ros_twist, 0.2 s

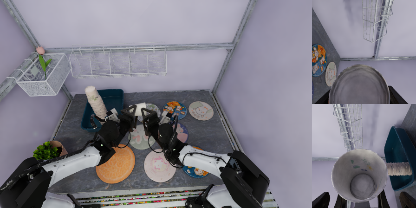R 352 -17 253, 85 52 -2, -2 -1 -100, 93. L 382 27 258, 87 -49 0, 0 0 100, 64. Camera -63 -49 818, 65 -4 -76, -6 -100 0

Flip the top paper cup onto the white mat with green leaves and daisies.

right_twist: {linear: {x: 0.084, y: 0.001, z: 0.001}, angular: {x: 0.01, y: 0.00, z: -0.06}}
right_gripper: {position: 0.093}
left_twist: {linear: {x: 0.000, y: 0.000, z: 0.000}, angular: {x: 0.00, y: 0.00, z: 0.00}}
left_gripper: {position: 0.050}
